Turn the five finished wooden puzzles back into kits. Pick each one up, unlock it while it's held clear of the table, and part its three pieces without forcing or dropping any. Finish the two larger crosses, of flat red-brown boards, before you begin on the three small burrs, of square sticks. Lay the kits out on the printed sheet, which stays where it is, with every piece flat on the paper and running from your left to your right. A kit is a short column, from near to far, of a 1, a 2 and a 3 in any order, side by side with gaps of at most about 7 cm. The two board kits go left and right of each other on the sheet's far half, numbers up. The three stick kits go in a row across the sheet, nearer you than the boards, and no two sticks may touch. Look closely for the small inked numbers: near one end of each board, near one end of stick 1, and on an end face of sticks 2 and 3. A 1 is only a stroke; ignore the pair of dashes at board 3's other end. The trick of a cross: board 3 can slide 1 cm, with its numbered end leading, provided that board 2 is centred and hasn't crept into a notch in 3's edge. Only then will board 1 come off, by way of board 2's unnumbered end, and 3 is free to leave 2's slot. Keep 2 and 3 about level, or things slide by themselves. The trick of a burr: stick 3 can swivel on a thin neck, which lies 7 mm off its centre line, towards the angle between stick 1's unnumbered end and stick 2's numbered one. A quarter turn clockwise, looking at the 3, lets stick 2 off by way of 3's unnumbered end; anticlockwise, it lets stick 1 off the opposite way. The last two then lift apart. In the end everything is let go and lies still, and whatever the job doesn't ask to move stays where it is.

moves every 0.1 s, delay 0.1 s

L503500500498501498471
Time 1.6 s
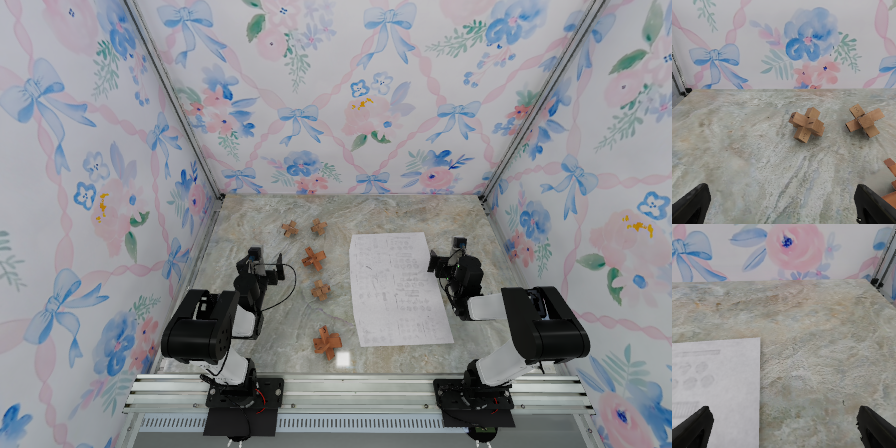C551 R599704379507532594600497493093 L450697371504516599600500496093

L505501500495501496471
L512500499489503492485
L518498499485504488500
L525500499478506483500
L529509496471507480500
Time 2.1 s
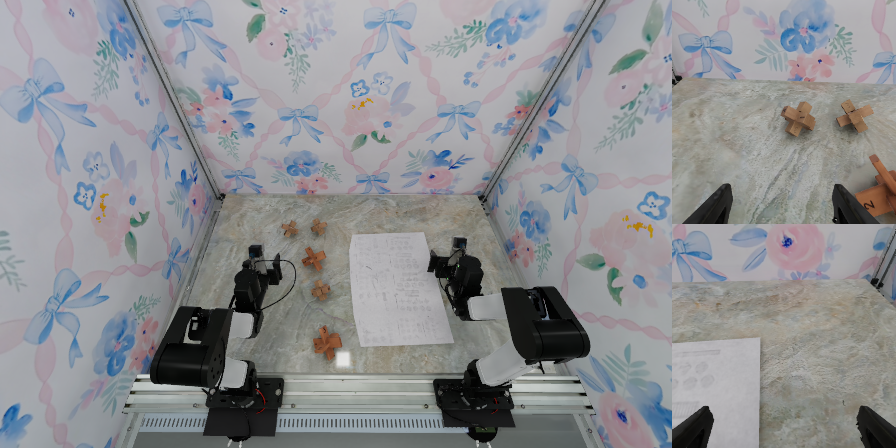C551 R599704379507532594600497493093 L454695371508523597600493493064

L534519491461508478500
L539523486455509476500
L544523482449510474500
L547522477446510473500
L545526476449509476500
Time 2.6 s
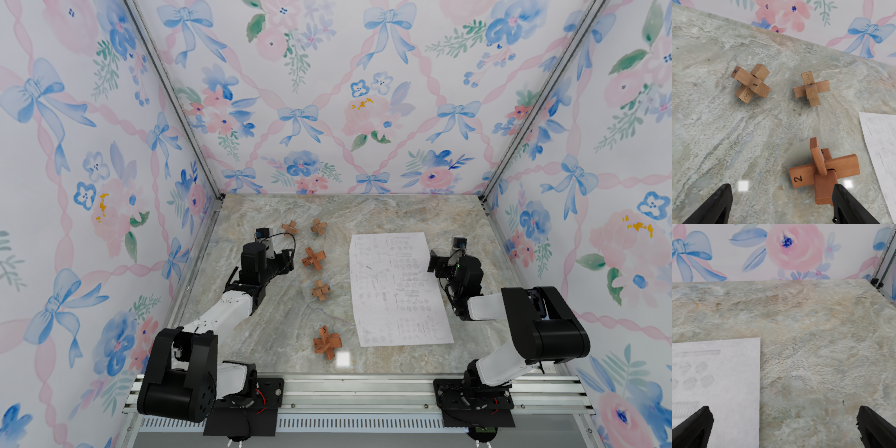C551 R599704379507532594600497493093 L467694372529555579593464491064

L541529475453508479500
L530526478466505486500
L520517485479502491500
L512506491489501495500
L508498497495500496500
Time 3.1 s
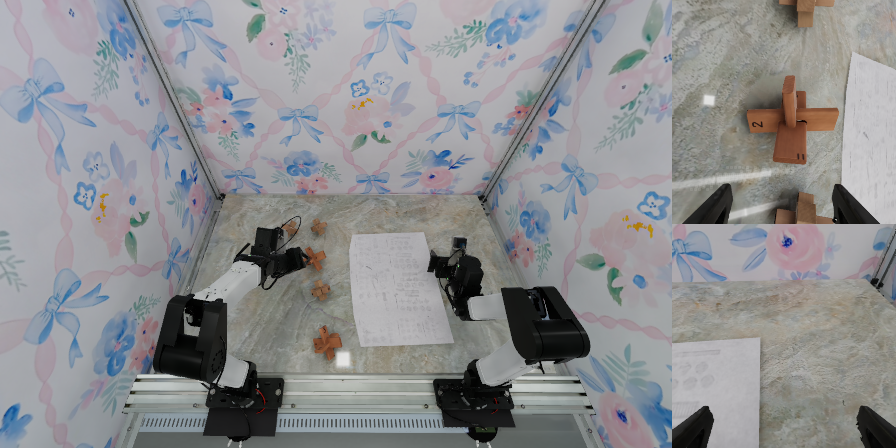C551 R599704379507532594600497493093 L478703367546576546584446505064

L505495501498500497500
L505494503
L504494503
L504494503
L504495503
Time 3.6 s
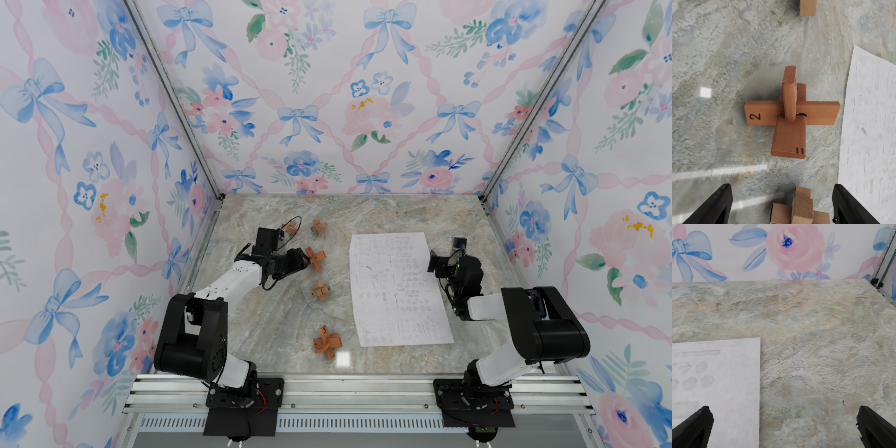C551 R599704379507532594600497493093 L479703366547577544583445507064

L503497501
hold
hold
hold
hold
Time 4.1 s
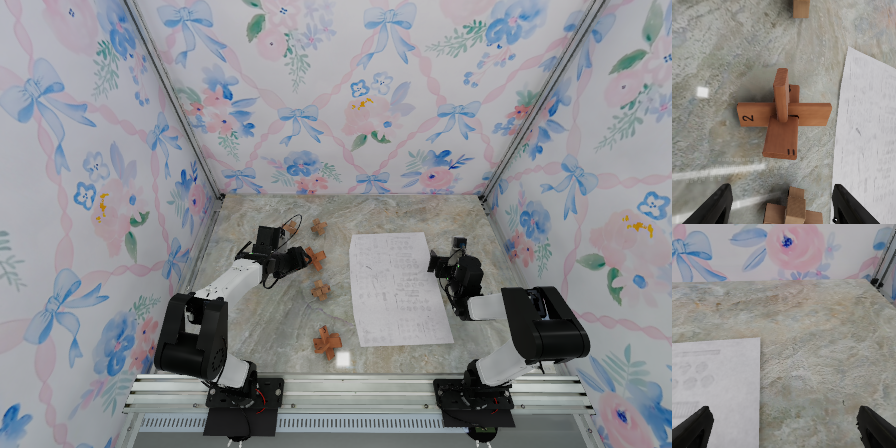C551 R599704379507532594600497493093 L480702366548576544583444507064

hold
L501503502502501499500
L502506504504502498500
L504512507506502497500
L506518508507503496500
L508522508506502497500
L510520511505502497500
L512515512505501498500
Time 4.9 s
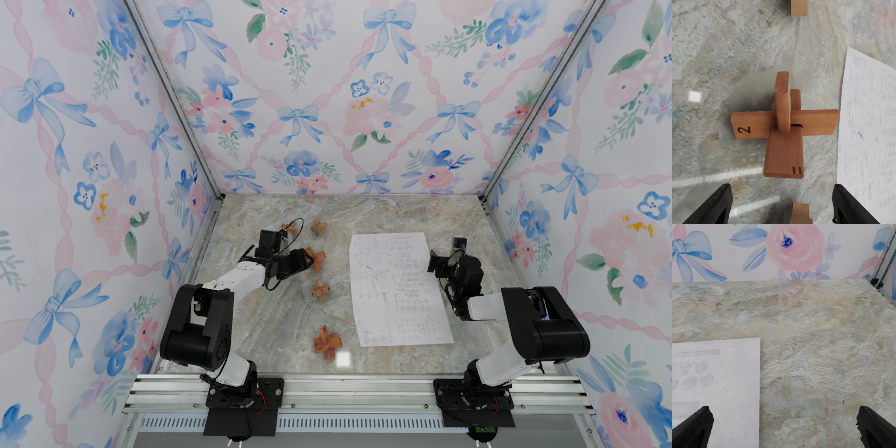C551 R599704379507532594600497493093 L482707369551573545581441503064

L512513512505501498500
L509510509504500499500
L505508508503499500500
L501505505
L499503504
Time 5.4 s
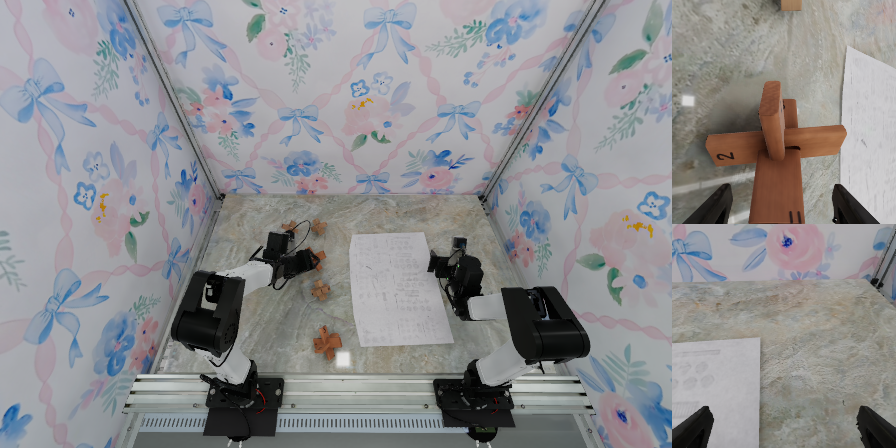C551 R599704379507532594600497493093 L486712372554571546580439500064

L498502503
L497502503
L497502502
L497502502
L497503501
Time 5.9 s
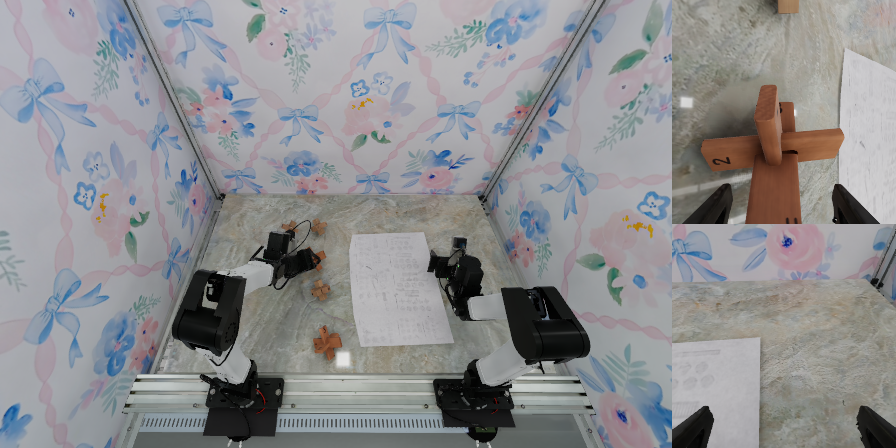C551 R599704379507532594600497493093 L487711372554570547579439500064

L497504500
L498504498
L498504497
L499503498
hold
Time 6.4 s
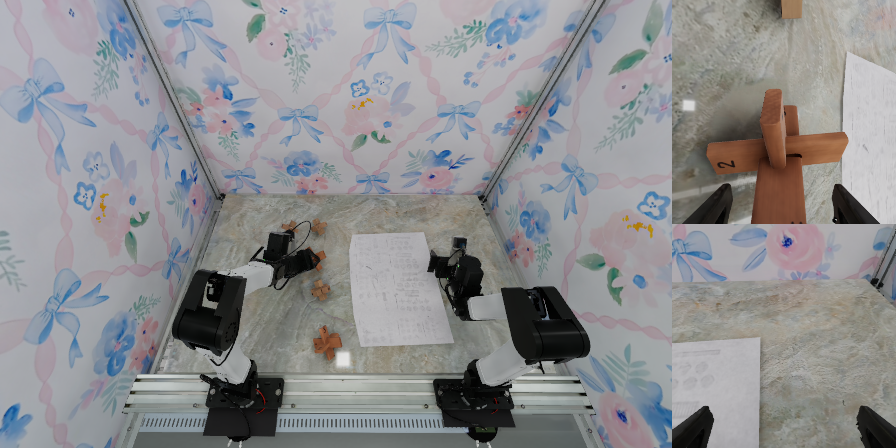C551 R599704379507532594600497493093 L486712373553570548580440500064

hold
hold
R491499499500492498460 L500500499500500500461
R483497497500485496460 L500500499500500500461
R462494492502466491475 L500500499500500500471
R445490487504451487495 L500499500500500500489
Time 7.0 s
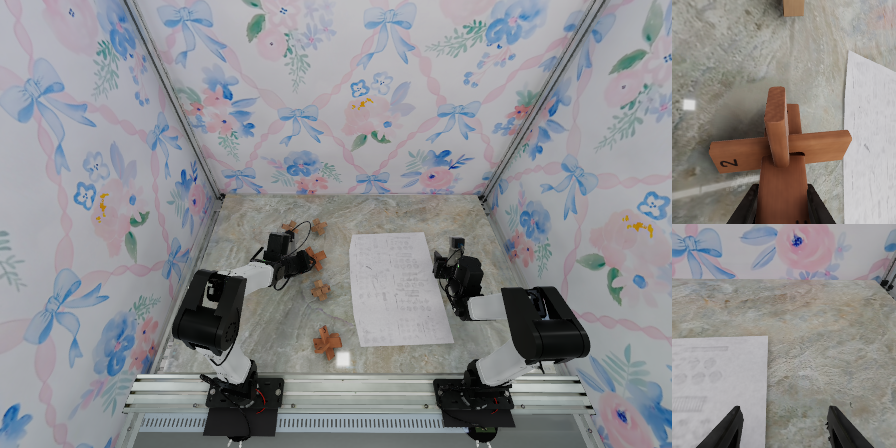C551 R596704379500533594600495501054 L486712373553570548580440500028

R429484482509438485500 L500496500501500499490
R418482478513429484500 L500493500501500499490
R413480476517425486500 L500485500503500499490
R414478475520423488500 L500478500504500499490
R423486474517433492500 L501468500507502500490
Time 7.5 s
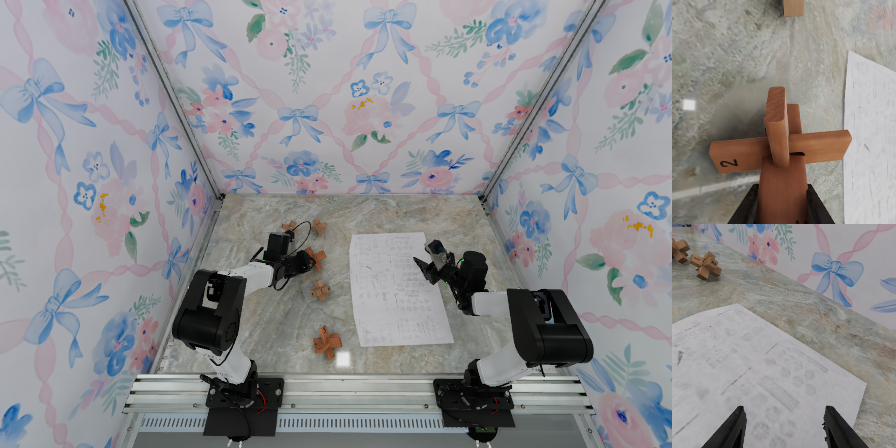C551 R572699375441529575571475566050 L486712372553570548580440500027

R432493472513443496500 L504461501509504500490
R449500474508461499500 L509463502512510504490
R466503481503476500500 L514466502514516507490
R483503488501487501500 L522470504517523510490
R492500494500493501500 L526472503519528513490
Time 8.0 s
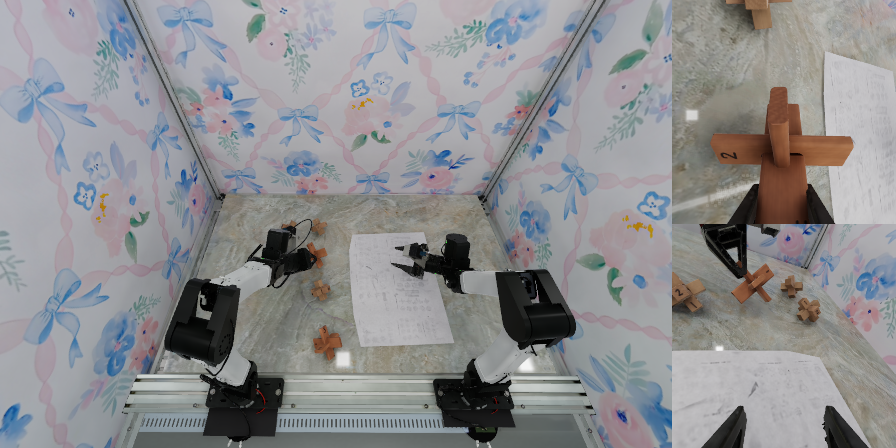C551 R551697369411525537526460588050 L488705372554568549582443489027

R496499497500495501500 L529475503520533514490
R497498498499496501500 L531480502520535515490
R497498498499497501500 L531486500520536514490
R497499498499497501500 L531489498520536514490
R498500498 L531488497521537513490
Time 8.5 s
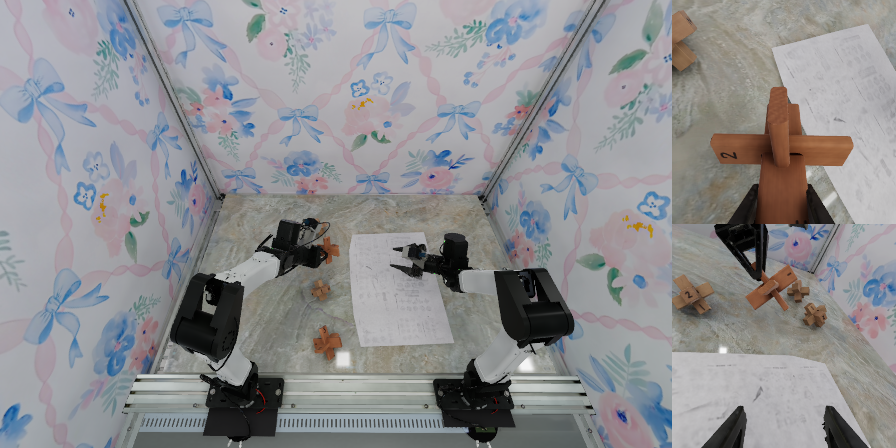C551 R550697369409524534523460589050 L497700372559568543578464449027

R498500499 L532486499522537512490
L532485499522538511490
L532486498522538511490
L532486497522538510490
L532487496522538509490
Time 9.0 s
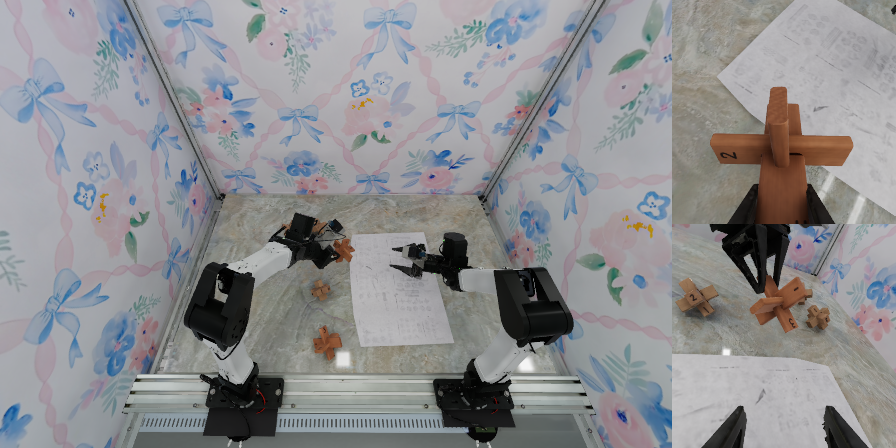C551 R550697368408524532521461589050 L508699372564570533553492415027

L532487496522538507490
L531487495522538506490
L531487495522538505490
L531487494522538505490
L528487494520535503490
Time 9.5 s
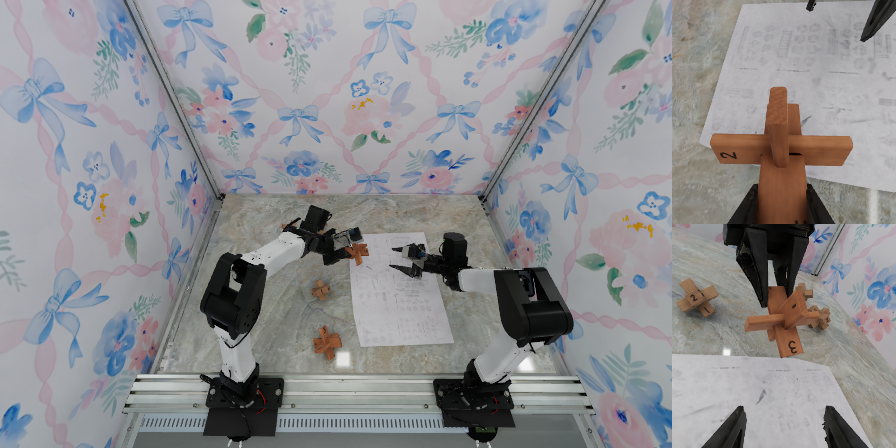C551 R549697368408524532521461589050 L518698373567570523512520403027

L525488492518532502490
L519489492513525500490
L515490492509520499490
L511490493505514498490
L508490494503509498490
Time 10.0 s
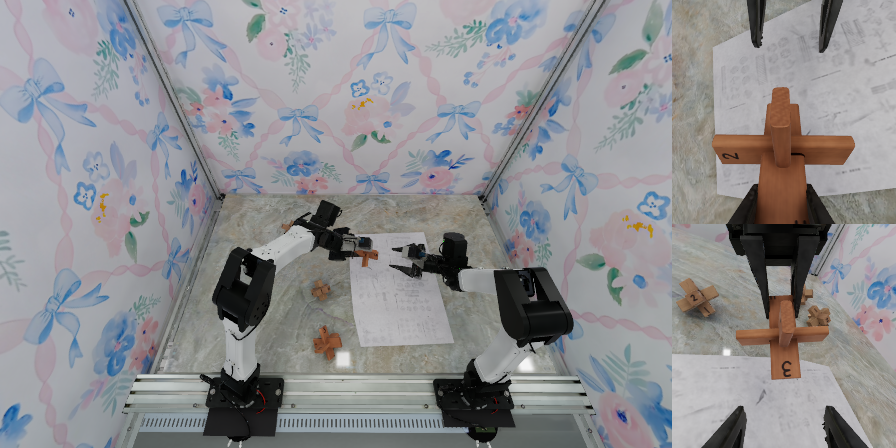C551 R549697368408524532521461589050 L524697373569570516483537409027

L507490495501507497490
L507490495500505497490
L507490496500505497490
L507490496500504497490
L506491497500504497490
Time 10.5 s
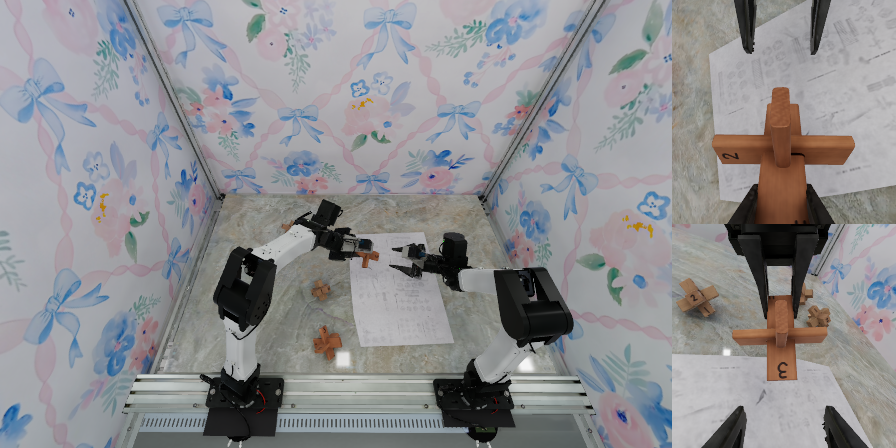C551 R549697368408524532521461589050 L524697372570570514479539410027

L504495497499503498490
L502498498
hold
hold
hold
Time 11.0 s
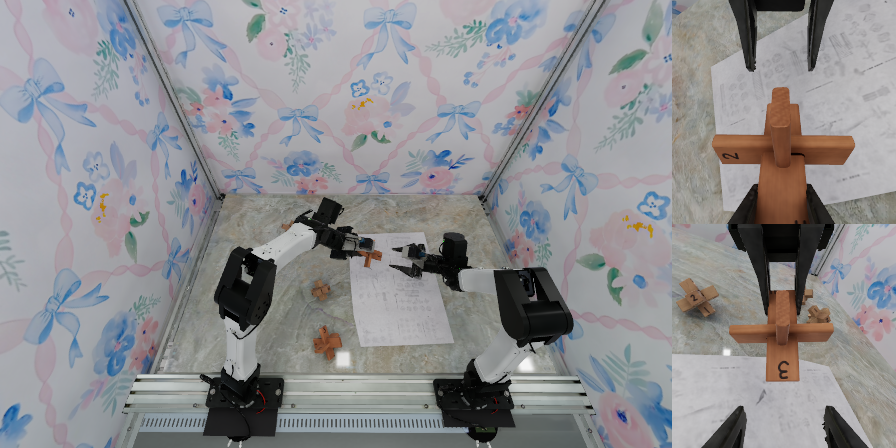C551 R549697368408524532521461589050 L526695371572568511477539411027

hold
hold
R497501500500500500511
R494501501500500500511
R487503503500500500506
R483503505500500501500
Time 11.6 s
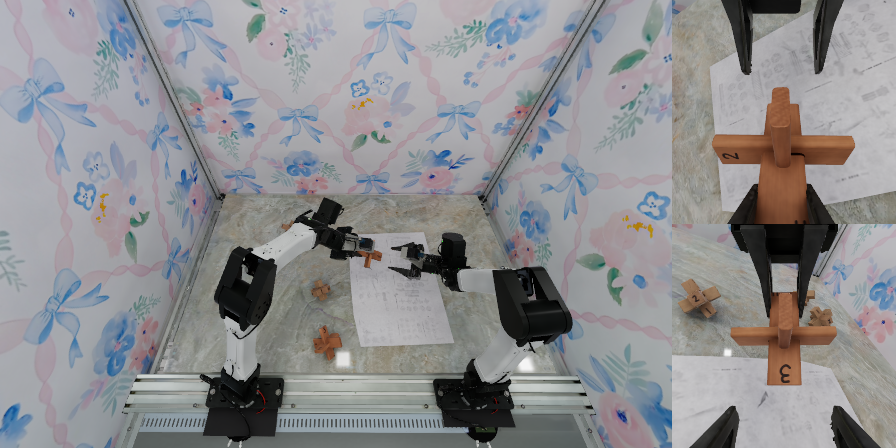C551 R548697368408524531520461590060 L526695371572568511477539411027

R481503508
R482502510
R483500512502503501500
R484500512502503500500
R488499511501503500500
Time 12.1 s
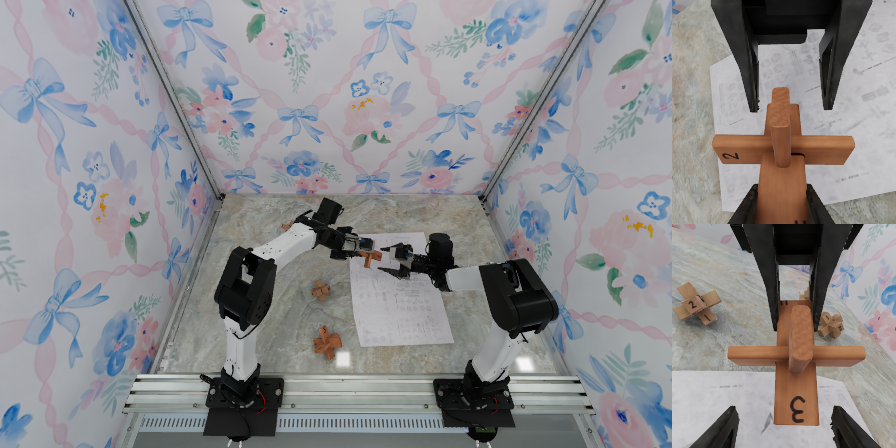C551 R540700369407524529518461590060 L526695371572568511477539411027

R492499510501503500500
R498498507
R500499505
R501499504
R501499503
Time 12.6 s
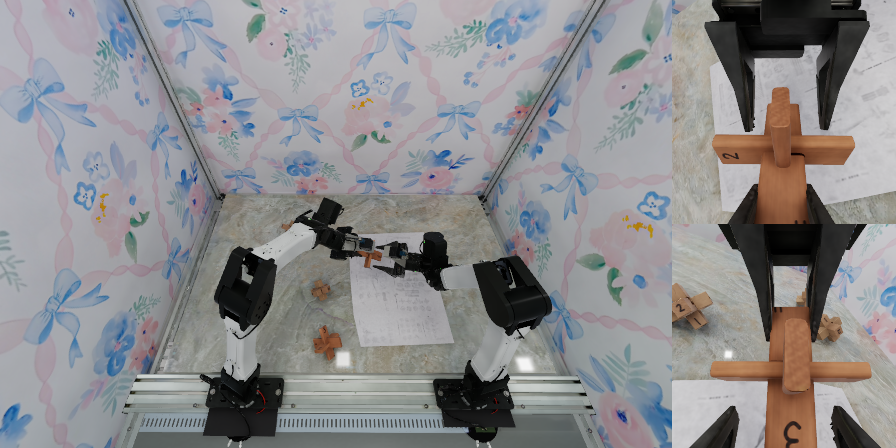C551 R537700371408524530519460590060 L526695371572568511477539411027

R501499503
R501499503
R501499502
hold
hold
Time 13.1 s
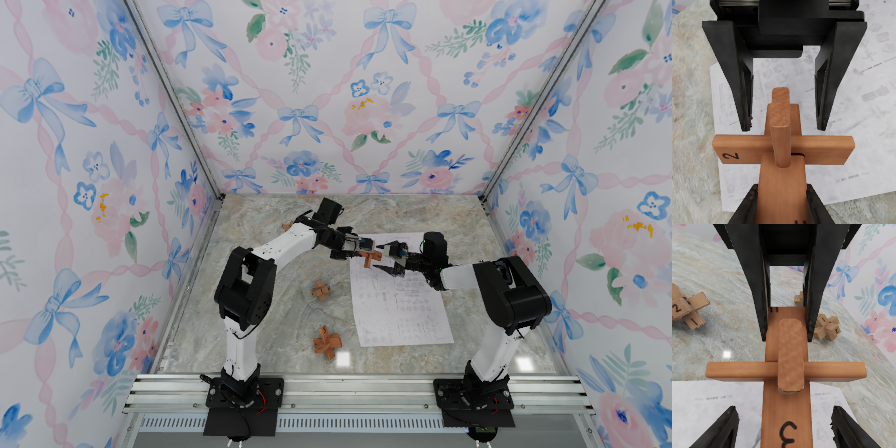C551 R537700372408524531520460590060 L526695371572568511477539411027

hold
hold
R500500500500500500465
R500500500500500500465
R500500500500500500481
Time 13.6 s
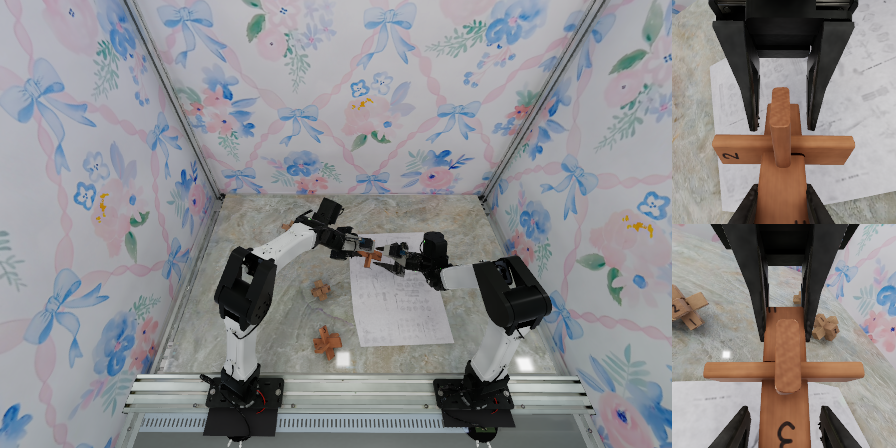C551 R537700372408524532521460589036 L526695371572568511477539411027

hold
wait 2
R500500500500500500489
R500500500500500500489
R500500500500500500490
hold
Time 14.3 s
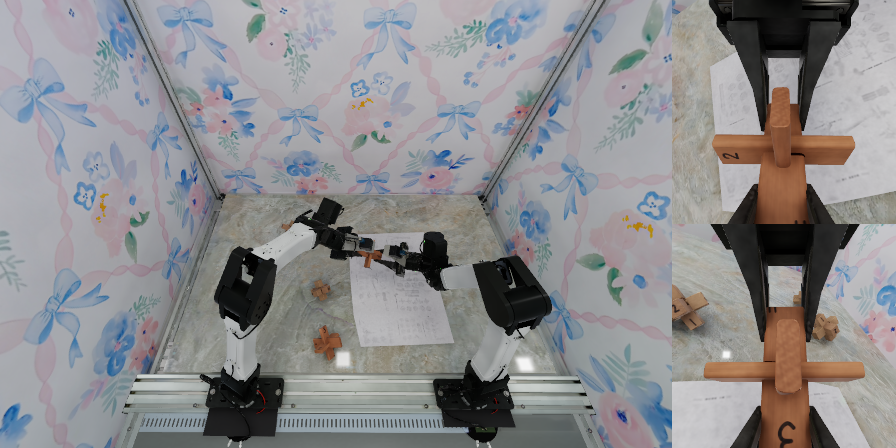C551 R537700372408524532521460589027 L526695371572568511477539411027

hold
L500500500500499500521
L500500500500499500521
L499500500500499500515
hold
hold
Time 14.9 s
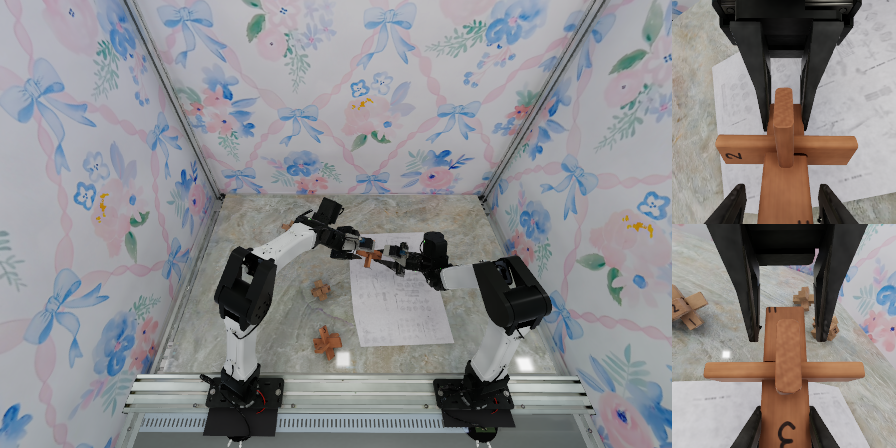C551 R537700372408524532521460589027 L526695372572568512477540411047

L499501498
L497499498
L494497497
L488491496
L484486494
L481479488501502504500
L480472482503504507500
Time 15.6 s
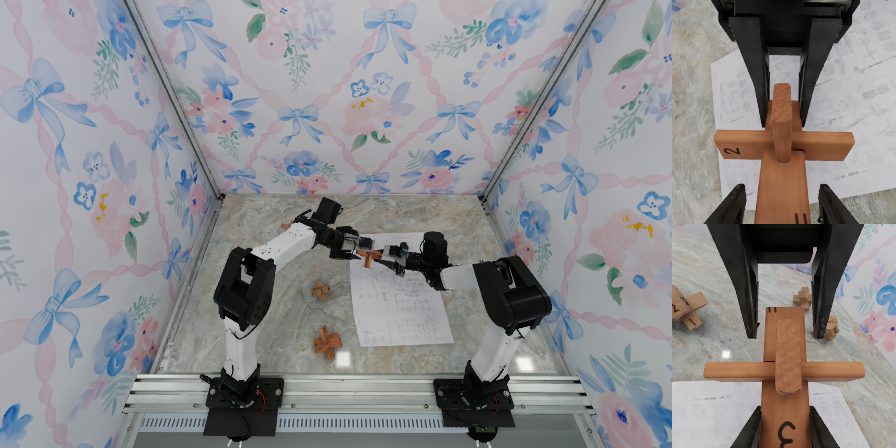C551 R537700372408524532521460589027 L524694371571569512477538410047

R501500496499500499490 L489469464509510519500
R502499493498499498490 L497467451515515531500
R505498485496499496490 L506469435523521543500
R508495477494499493490 L507474426527524551500
R512491466493498490490 L500483431532522556500
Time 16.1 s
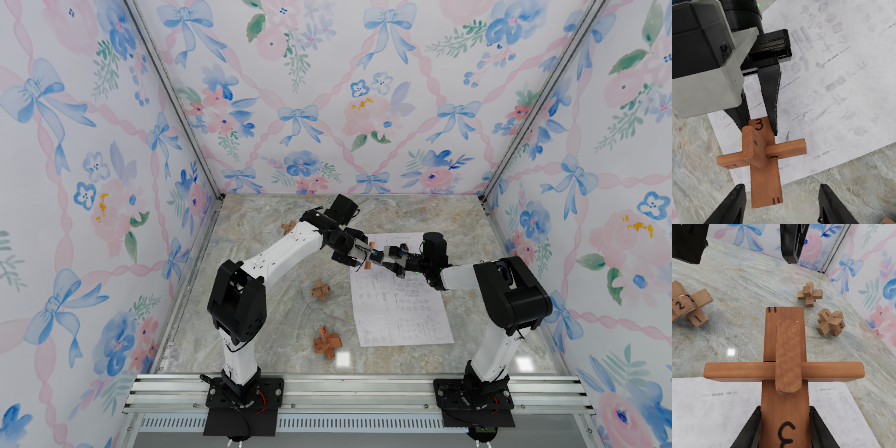C551 R537701370409527530520464591027 L527683356552584515452543423047

R515492458491497488490 L493489442537519557500
R517499451487496486490 L492494454542517556500
R519506446484495484490 L496500464546517555500
R520509444481494484490 L503505474551516552500
R521508443481494484490 L509502480555517549500
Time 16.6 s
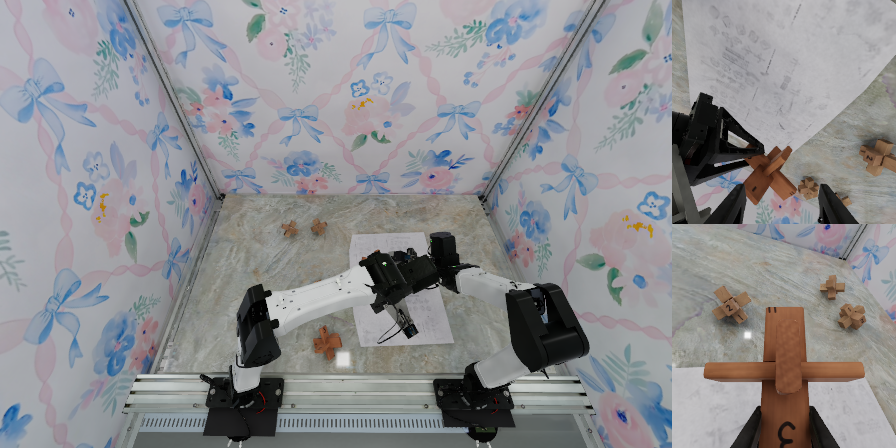C551 R541695357412541524512470595027 L538679328509587548410528466047

R521503444482493485490 L512496489554516540500
R521499445483492486490 L516490496551515531500
R519497449485492488490 L508486506539510521500
R518497452485492490490 L503484513529506514500
R514498460488493492490 L498484514519503509500
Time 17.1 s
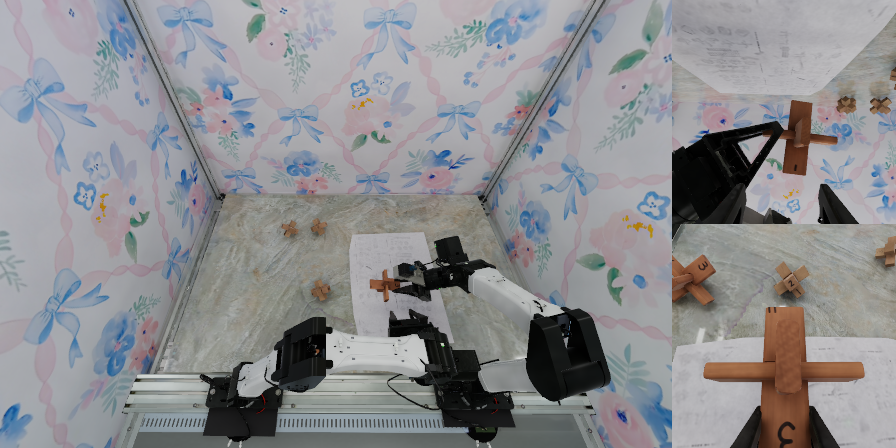C551 R548696340419558508501487599027 L547683318496550586400501495047

R511496468491494495490 L496489510513502508500
R507496477494496497490 L495494507509502508500
R505495484497497499490 L494497505506501508500
R504494489 L494498504505501508500
R503493492 L494497504505501508500
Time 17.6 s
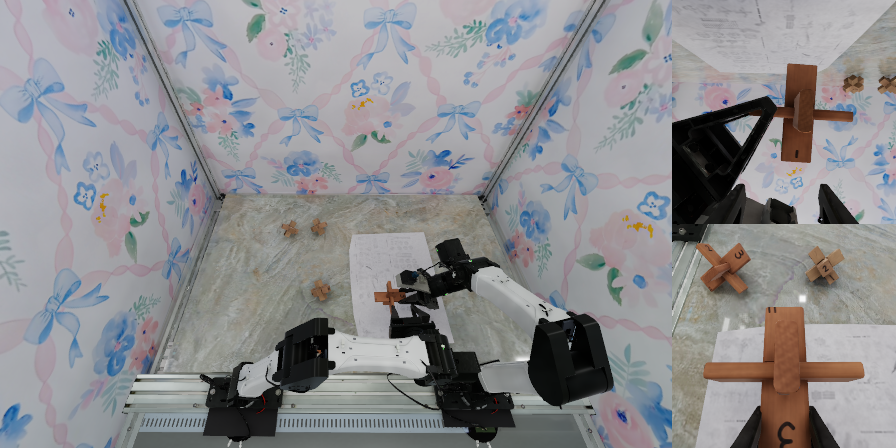C551 R550696333422563499495496600027 L547681320497541591400500496047

R502493493 L494498504504501508500
R502493493 L495500503503500506500
R501493495 L496502502501500505500
R501496497 L498502501
R500498498 L499502501
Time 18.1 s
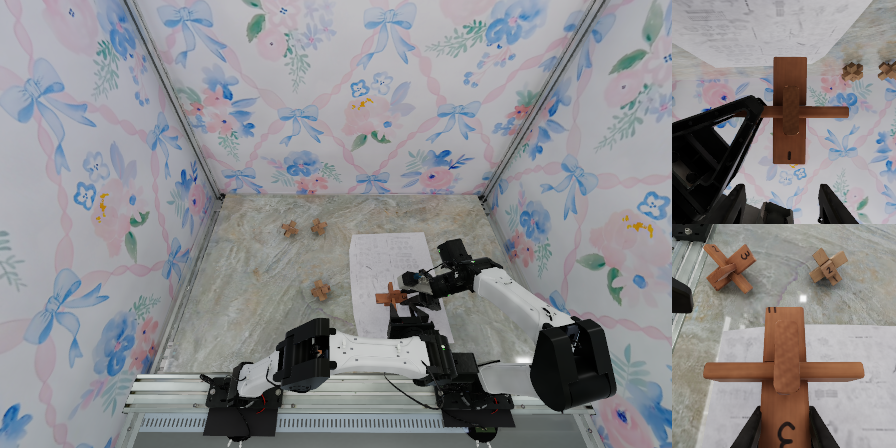C551 R551695331422563499494495600027 L546680321495537593400494497047

hold
hold
hold
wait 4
L500501503
L499503507499501499500
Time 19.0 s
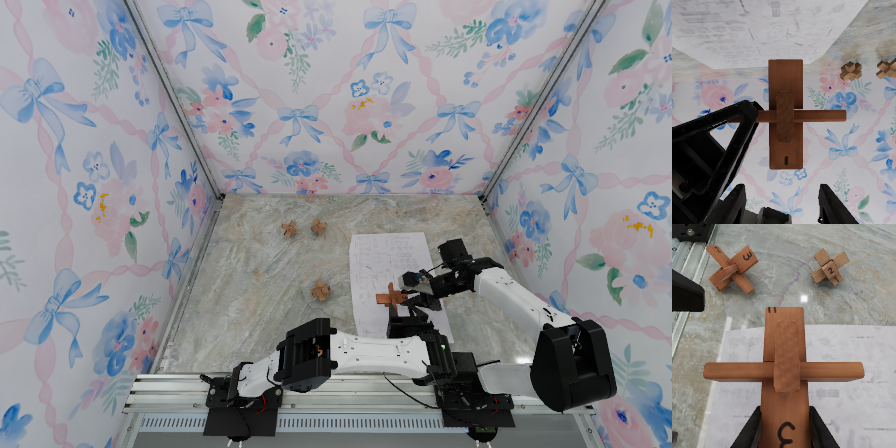C551 R551695331422563498494496600027 L546680321495537593400493497047

L497506515498501498500
L496506521498502497500
L499498523498502494500
L503492522498502491500
L507490516498502490500
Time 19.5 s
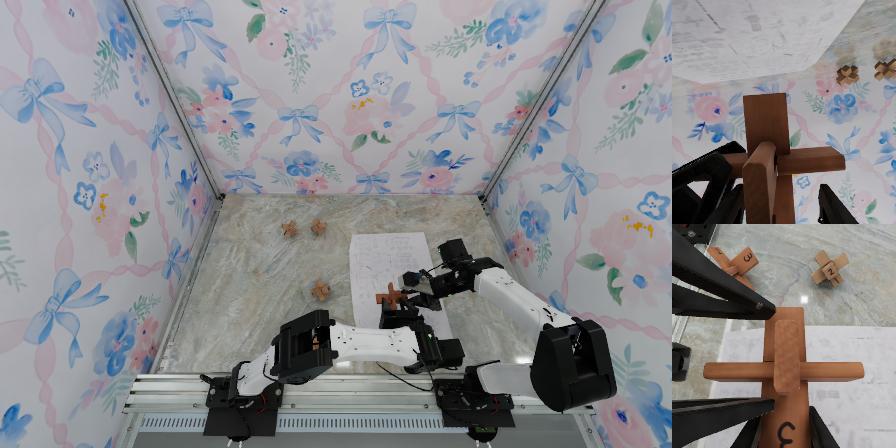C551 R551694331422563498494496600027 L543687329492537592401487497047

L507492510498502492500
L507492504498502492500
L507491501498502492500
L506491499498502491500
L506492499498501491500
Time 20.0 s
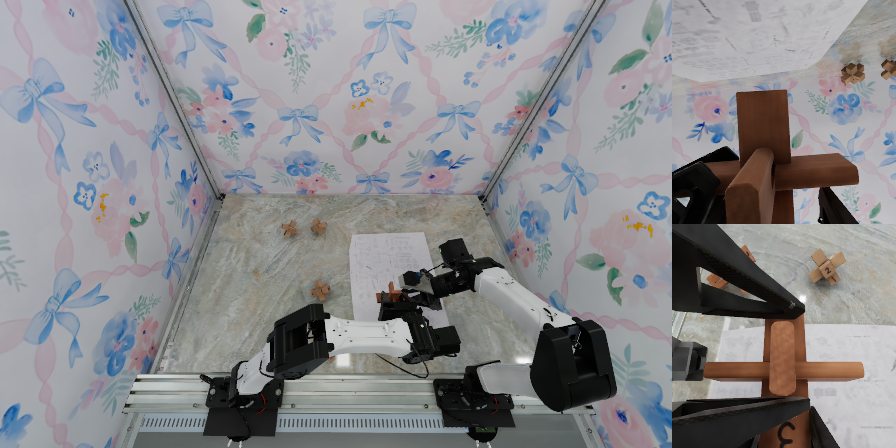C551 R551695331422563499495495600027 L543687333493538592401486498047

L506491499498501491500
L506491499498501491500
L506492499499501492500
L505493498499500493500
L503496499500500496500
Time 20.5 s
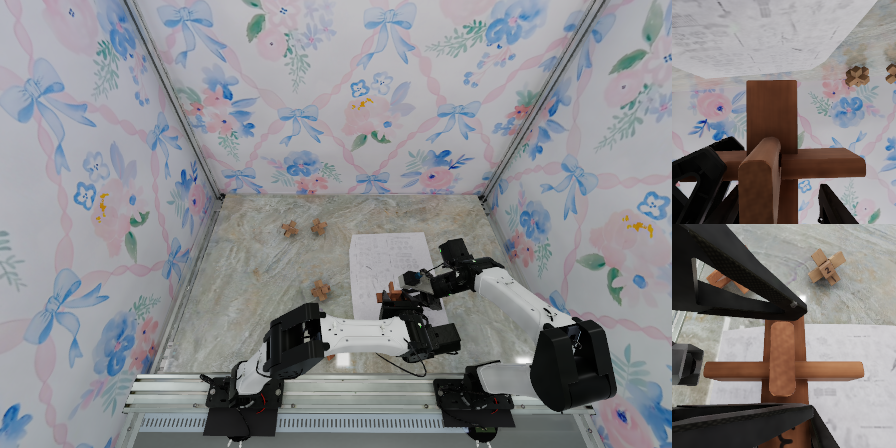C551 R551695331422563499495495600027 L544685333496539592400492499047

hold
hold
hold
L501500499500500499479
L501500499500500499479
L499500499500500501488
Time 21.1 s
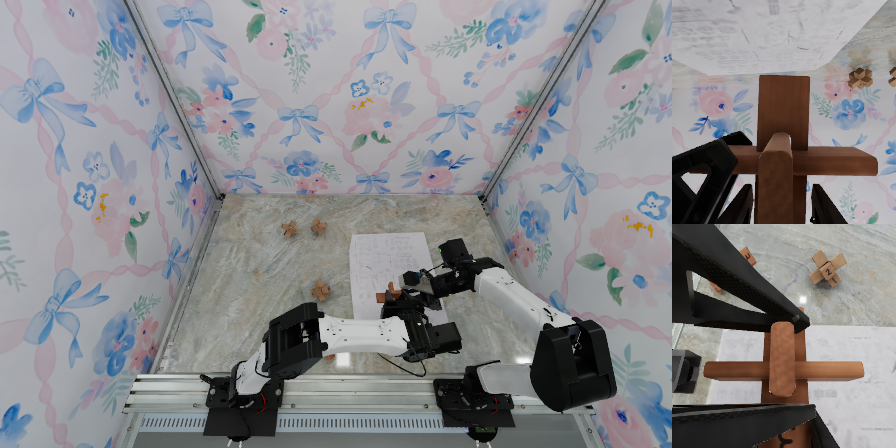C551 R551694331422562498494495600027 L545685333497540592400494499033

L498500499
L498500500
L498500500
L498499500500500502489
L498499500500500501489
L499499500500500501490
hold
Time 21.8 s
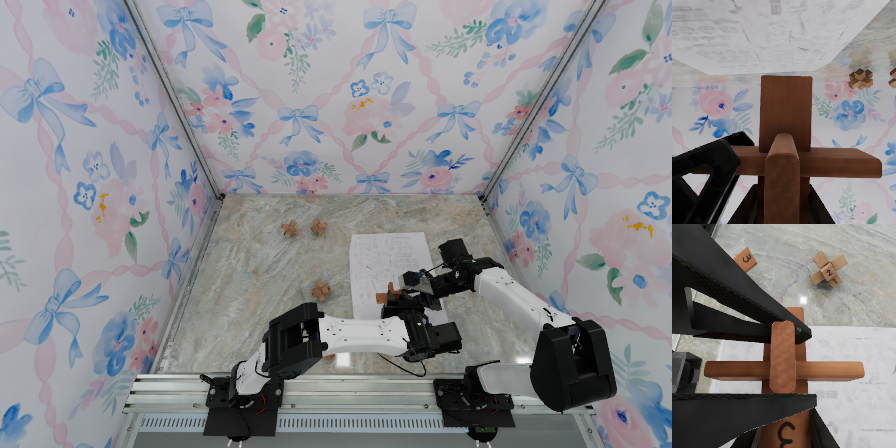C551 R551694331422562498494496600027 L545685333497540592400495499027

hold
L496499500501499501490
L493499499502498500490
L493499499
L491499500
L488499500
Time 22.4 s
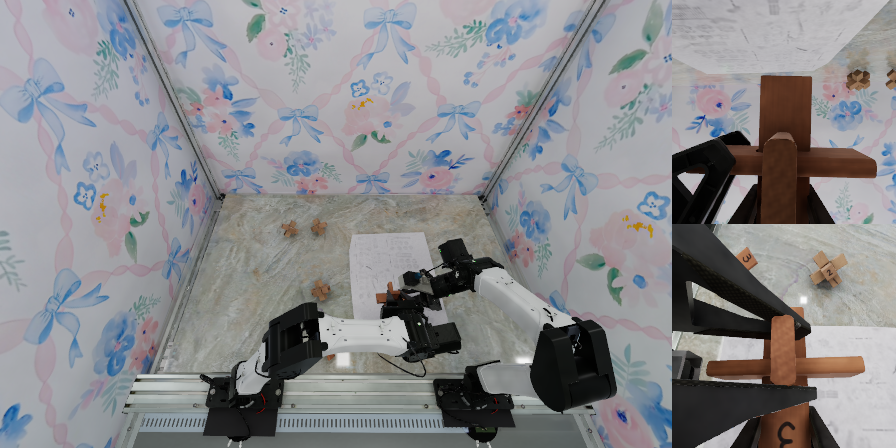C551 R551694331422562498494496600027 L544685333496540592400496498027

L487499500502499503490
L486500500502500504490
R502502501 L485500500502500504490
R502502501 L484501500501500505490
R502502502 L486501497501500506490
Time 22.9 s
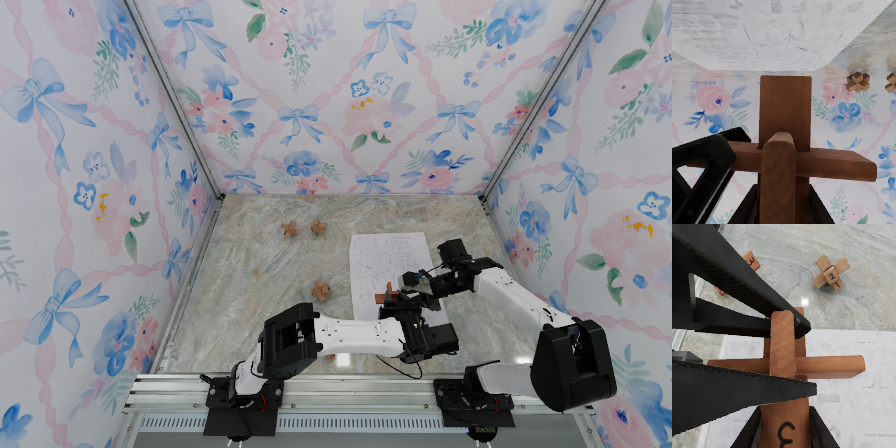C551 R550694330421561497493496600027 L543684332498539592400501498027

R503503502 L488502495501500508490
R502502502 L493502495501500505490
R501501502 L494502494502499504490
R501501502 L495502492502500505490
R501501501 L495502492502500506490
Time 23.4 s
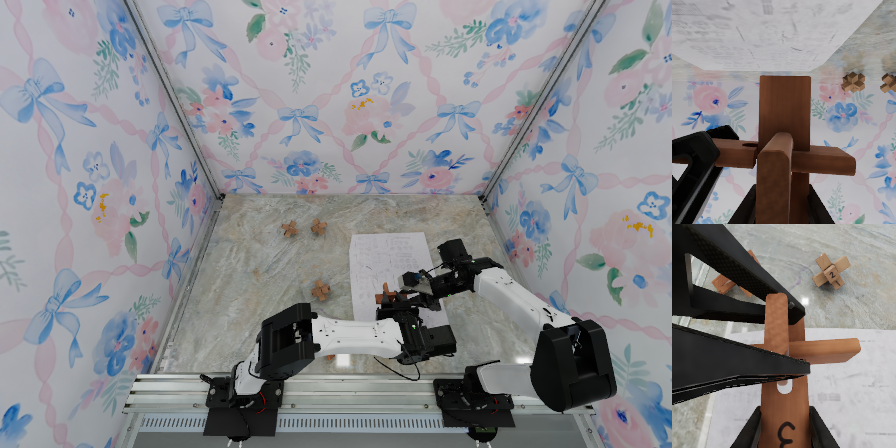C551 R550694330421562497493496600027 L541684331497540592400500497027

R501501502 L496502492502500507490
R501501502 L497502492502500507490
R502502502 L497503493502500507490
R502502502 L498503492502500507490
R502502502 L499503492503500507490
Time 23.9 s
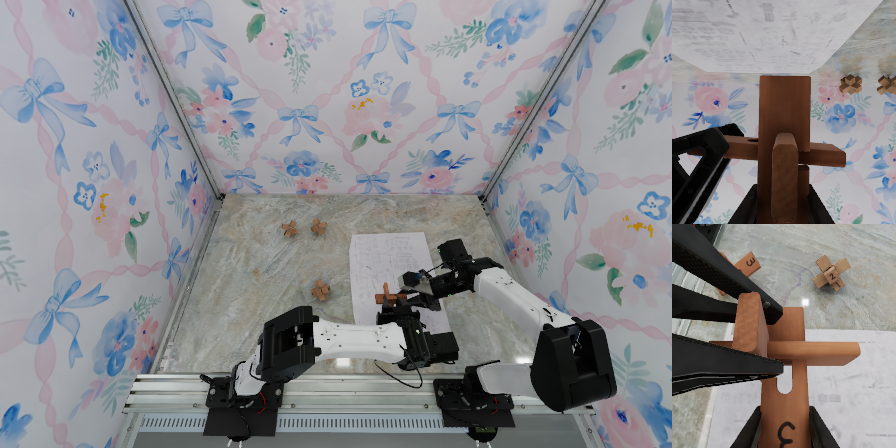C551 R550694330421561497493496600027 L541684328497541591400500496027

R501502501 L499503493503500507490
R501501501 L500502492503500506490
R498499499 L502501492504500504490
R498499498 L503500493504501503490
R498499498 L503500493504501503490
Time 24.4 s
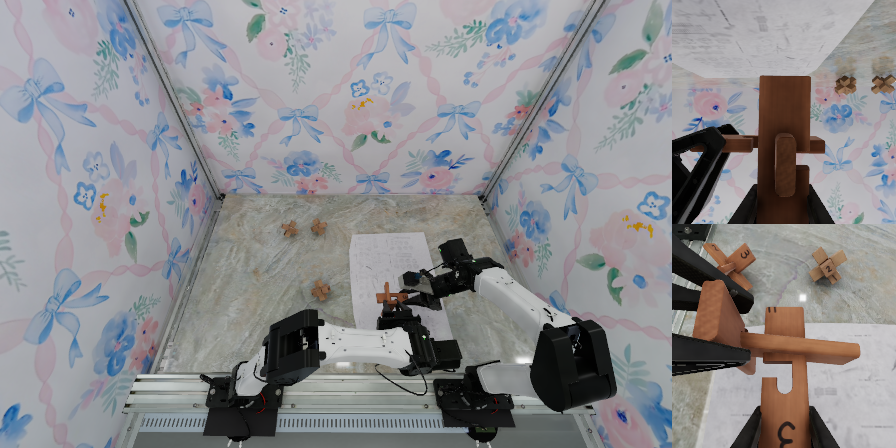C551 R552695331423563499495495600027 L541685325495542591400497496027

R497498498 L503501493504501503490
R497498498 L503501494504500503490
R498498498 L503502493504500503490
R498499498 L503503492504500503490
R498499498 L502503494504501503490
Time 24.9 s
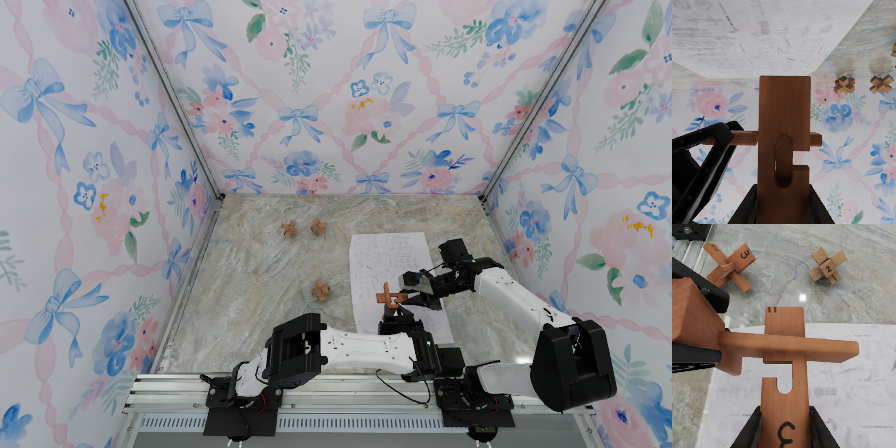C551 R551695331423563499495495600027 L541684322495542591400497496027

R498499498 L502503493504501503490
L502503493504501503490
L502503493504501503490
L503504496504501503490
L502506499504500504490
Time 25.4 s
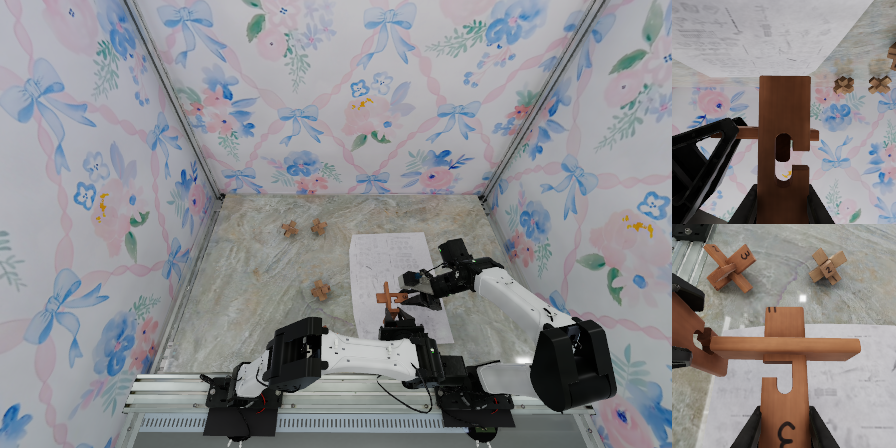C551 R551695331422563499495495600027 L541683319496541591400498496027

L502506500504500504490
L502506501504500504490
L502506500504501504490
L502505500503501504490
L501502500502501502490
